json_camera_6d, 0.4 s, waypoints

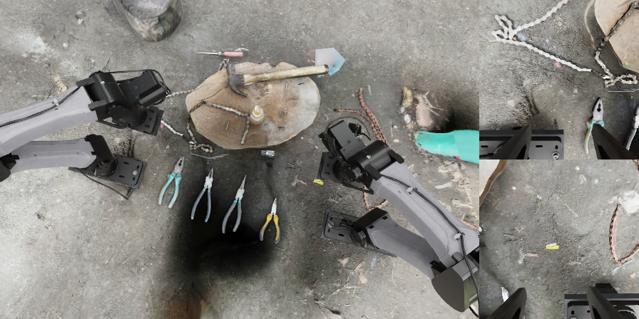R 252 33 893, 4 10 99, 97 25 -7, 64. L -250 -99 915, 3 10 99, 97 25 -6, 63. Camera 979, 0 -22 -98
{"right": {"position": [0.252, 0.033, 0.893], "rotation": [0.255, -0.963, 0.083, 0.966, 0.250, -0.067], "gripper": 0.064}, "left": {"position": [-0.250, -0.099, 0.915], "rotation": [0.259, -0.962, 0.084, 0.965, 0.255, -0.057], "gripper": 0.063}}

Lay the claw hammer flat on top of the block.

{"done": true}
